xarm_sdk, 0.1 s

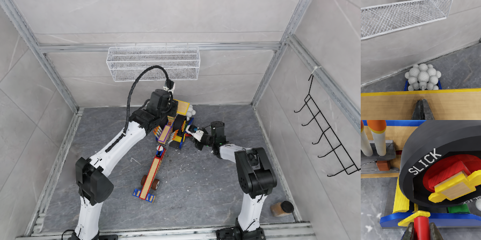R 460 -114 88, 51 76 -41, 86 -45 23, 16. L 521 -30 292, 83 -33 -45, -37 -93 1, 0. Camera -67 -30 912, 61 -4 -79, -5 -100 2
right.set_servo_cartesian([460.2, -114.1, 88.5, 150.7, -62.1, 88.8])
right.set_gripper_position(148)
left.set_servo_cartesian([520.9, -29.7, 291.5, 179.3, -63.1, -21.3])
left.set_gripper_position(0)

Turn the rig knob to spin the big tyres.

right.set_servo_cartesian([425.3, -96.3, 75.4, 173.3, -63.2, 73.3])
right.set_gripper_position(0)
left.set_servo_cartesian([518.5, -29.0, 266.9, 181.3, -58.8, -23.1])
